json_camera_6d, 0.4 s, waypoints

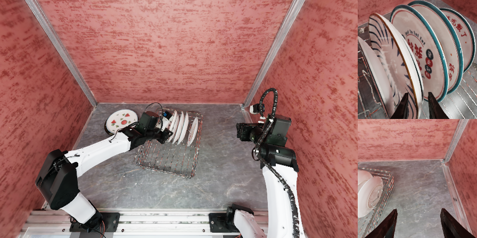R 290 29 631, 1 -32 95, 100 1 0, 59. L -51 70 764, 56 3 82, 72 47 -51, 28. Camera 799, 1 -63 -77
{"right": {"position": [0.290, 0.029, 0.631], "rotation": [0.013, -0.948, -0.318, 1.000, 0.014, -0.002], "gripper": 0.059}, "left": {"position": [-0.051, 0.070, 0.764], "rotation": [0.404, -0.882, -0.245, 0.720, 0.471, -0.510], "gripper": 0.028}}

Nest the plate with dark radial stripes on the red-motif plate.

{"right": {"position": [0.290, 0.029, 0.632], "rotation": [0.013, -0.948, -0.317, 1.000, 0.014, -0.003], "gripper": 0.060}, "left": {"position": [-0.049, 0.067, 0.761], "rotation": [0.394, -0.883, -0.255, 0.721, 0.470, -0.510], "gripper": 0.024}}
